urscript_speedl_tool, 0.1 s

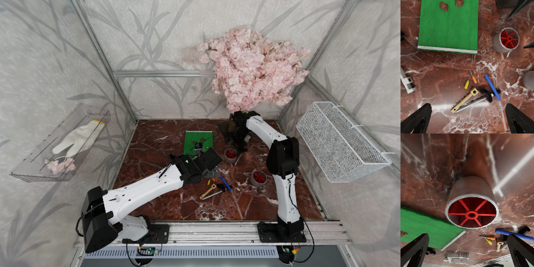R 187 702 463, -24 96 -12, 50 2 -87, 95. L 14 608 291, 16 85 50, 98 -19 1, 96. Camera 797, 0 77 64, 100 0 0

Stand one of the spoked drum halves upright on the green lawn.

speedl(in_tool([0.000, 0.009, 0.003, 0.00, 0.00, 0.00]), a=5) # right
rq_move(2) # right
speedl(in_tool([0.000, 0.000, 0.000, 0.00, 0.00, 0.00]), a=5) # left
rq_move(0) # left
